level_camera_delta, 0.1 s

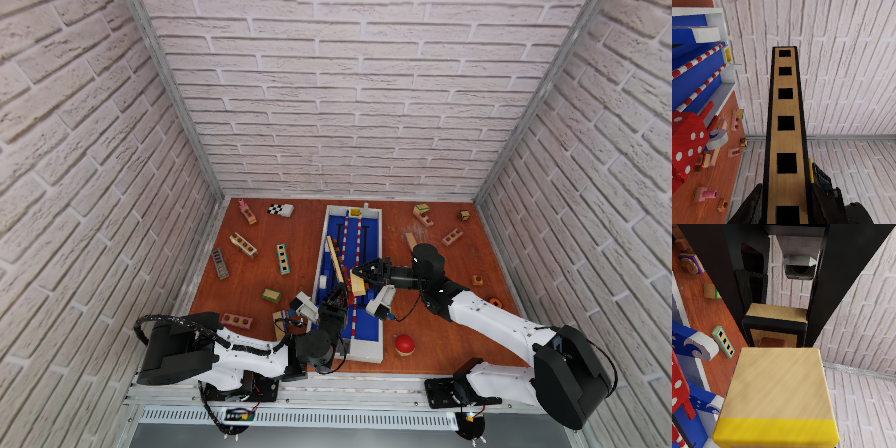R 63 652 355, -97 18 18, -19 -98 -5, 31. L 19 664 316, 28 -1 96, -3 -100 0, 31. Camera 890, 1 78 63, 100 -1 0

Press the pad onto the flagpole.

R498499497500498500469 L510496500501504499469
